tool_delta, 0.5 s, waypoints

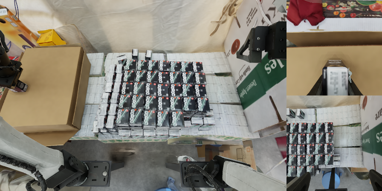R 283 250 230, 1 89 46, 100 0 -3, 94. L -523 452 274, -46 89 -3, -3 2 100, 33. Camera 642, -1 90 43, 100 1 0

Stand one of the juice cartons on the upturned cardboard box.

R500500500500500500500 L501501501499501498495
